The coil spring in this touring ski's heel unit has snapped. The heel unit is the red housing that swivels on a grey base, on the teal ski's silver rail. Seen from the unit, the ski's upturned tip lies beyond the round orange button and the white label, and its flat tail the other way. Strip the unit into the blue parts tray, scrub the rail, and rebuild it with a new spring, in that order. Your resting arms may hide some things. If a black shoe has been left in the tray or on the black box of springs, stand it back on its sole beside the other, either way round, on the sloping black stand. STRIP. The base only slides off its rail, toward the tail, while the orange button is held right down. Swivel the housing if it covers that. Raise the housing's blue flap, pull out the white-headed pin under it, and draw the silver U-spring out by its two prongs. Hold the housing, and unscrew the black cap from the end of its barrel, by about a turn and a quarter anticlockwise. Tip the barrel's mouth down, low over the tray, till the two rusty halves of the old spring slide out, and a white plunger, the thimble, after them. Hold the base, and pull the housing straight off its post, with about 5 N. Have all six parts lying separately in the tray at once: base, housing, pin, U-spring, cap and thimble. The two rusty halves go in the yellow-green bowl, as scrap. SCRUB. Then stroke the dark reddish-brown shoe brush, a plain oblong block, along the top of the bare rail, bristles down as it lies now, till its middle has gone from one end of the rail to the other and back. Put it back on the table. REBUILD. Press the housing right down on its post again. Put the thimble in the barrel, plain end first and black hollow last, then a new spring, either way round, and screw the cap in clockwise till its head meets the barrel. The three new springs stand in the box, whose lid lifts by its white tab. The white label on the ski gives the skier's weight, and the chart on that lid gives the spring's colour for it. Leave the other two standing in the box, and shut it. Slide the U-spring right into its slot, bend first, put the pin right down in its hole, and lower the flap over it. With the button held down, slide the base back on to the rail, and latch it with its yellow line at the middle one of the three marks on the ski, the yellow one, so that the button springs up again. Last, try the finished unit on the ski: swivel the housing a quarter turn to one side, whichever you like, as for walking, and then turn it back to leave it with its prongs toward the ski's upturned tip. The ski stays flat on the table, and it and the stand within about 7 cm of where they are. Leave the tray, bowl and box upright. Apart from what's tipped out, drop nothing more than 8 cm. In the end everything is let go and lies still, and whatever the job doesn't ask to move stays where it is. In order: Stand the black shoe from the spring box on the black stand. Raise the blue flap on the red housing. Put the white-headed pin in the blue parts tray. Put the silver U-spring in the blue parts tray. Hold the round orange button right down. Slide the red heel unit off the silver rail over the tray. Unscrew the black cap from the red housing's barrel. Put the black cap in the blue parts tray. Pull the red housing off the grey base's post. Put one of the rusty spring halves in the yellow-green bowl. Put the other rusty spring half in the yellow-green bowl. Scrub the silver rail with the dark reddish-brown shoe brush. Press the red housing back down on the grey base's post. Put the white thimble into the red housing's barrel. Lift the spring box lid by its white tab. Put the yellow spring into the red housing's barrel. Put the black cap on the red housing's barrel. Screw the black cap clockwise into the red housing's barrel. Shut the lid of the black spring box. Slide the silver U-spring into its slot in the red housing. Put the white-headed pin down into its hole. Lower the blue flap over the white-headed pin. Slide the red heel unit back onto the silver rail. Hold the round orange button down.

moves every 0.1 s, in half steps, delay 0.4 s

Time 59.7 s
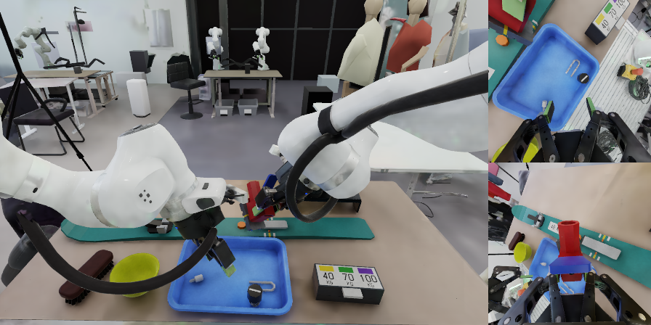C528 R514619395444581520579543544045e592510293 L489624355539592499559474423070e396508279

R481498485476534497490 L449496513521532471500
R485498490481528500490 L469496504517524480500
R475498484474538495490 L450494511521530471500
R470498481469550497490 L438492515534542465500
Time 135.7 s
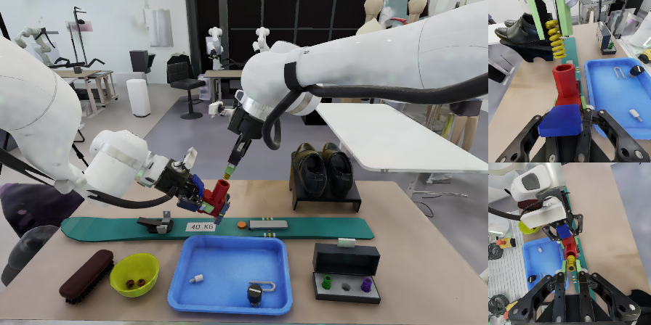C528 R492595412458591496519513597019e587521316 L479623411581559503504500400045e413518311

hold
R494510498
R488520497502498497490
R485526497
R486524500
R489528502
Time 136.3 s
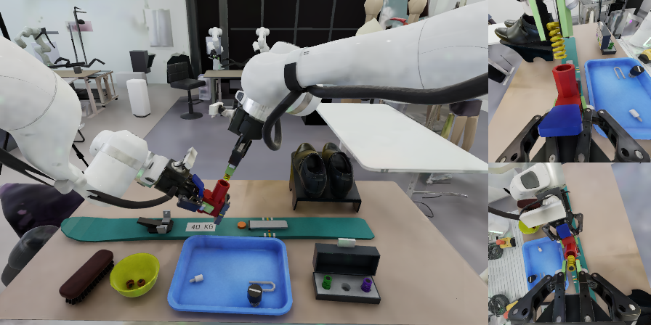C528 R492596412458591496519513597019e586522316 L479623411581559503504500400045e413518311

R486536500
R486526500
R494508501
R502498501500500500514
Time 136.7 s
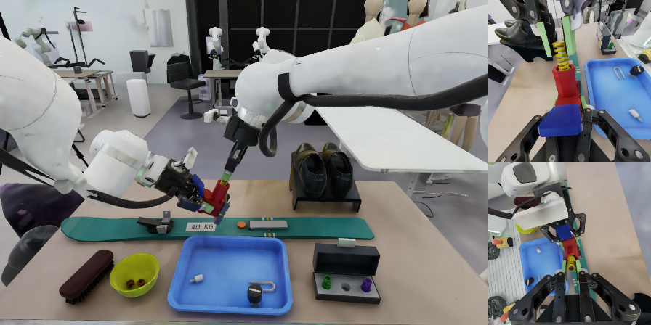C528 R489600411459591497518512598019e585523317 L479623411581559503504500400045e413518311

R501500498500500500512
R501500498500500500512
R500500500500500500505
hold
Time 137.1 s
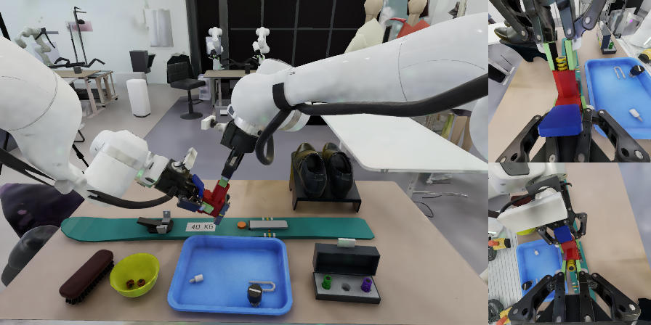C528 R487604412459591497518511598019e584524318 L479623411581559503504500400045e413518311

hold
hold
R512474500
R523448501
